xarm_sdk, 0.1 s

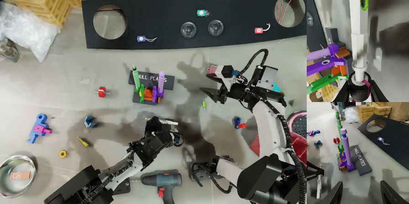R 327 -222 226, 57 75 -34, 79 -61 -1, 59. L 243 -14 52, 75 -23 -62, -58 22 -78, 32. Camera 87 17 829, 30 -5 -95, -15 -99 0
right.set_servo_cartesian([326.9, -222.1, 226.3, -178.2, -70.1, 50.6])
right.set_gripper_position(531)
left.set_servo_cartesian([243.0, -14.1, 51.8, -128.3, 1.5, -108.4])
left.set_gripper_position(288)

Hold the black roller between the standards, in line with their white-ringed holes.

right.set_servo_cartesian([326.9, -222.1, 226.2, -178.2, -70.2, 50.8])
right.set_gripper_position(541)
left.set_servo_cartesian([282.3, -13.1, 110.8, -108.2, -2.3, -109.1])
left.set_gripper_position(0)
